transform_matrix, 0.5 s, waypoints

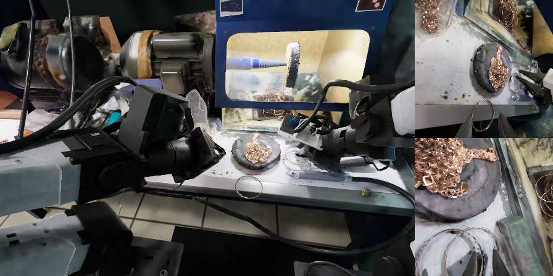R 306 -131 17, 47 46 -75, 88 -28 38, 14. L 213 62 85, 62 -46 -64, 14 -74 66, 26. Camera -77 -1 430, 69 18 -70, 17 -98 -9
right matrix: 0.035 0.879 0.475 0.306 0.841 -0.282 0.461 -0.131 0.539 0.383 -0.750 0.017; gripper: 0.014
left matrix: 0.775 0.136 0.617 0.213 0.496 -0.736 -0.461 0.062 0.391 0.664 -0.638 0.085; gripper: 0.026

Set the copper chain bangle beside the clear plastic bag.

right matrix: 0.046 0.882 0.470 0.305 0.850 -0.282 0.445 -0.132 0.525 0.379 -0.762 0.013; gripper: 0.000
left matrix: 0.775 0.137 0.618 0.213 0.498 -0.734 -0.462 0.062 0.390 0.665 -0.637 0.085; gripper: 0.025
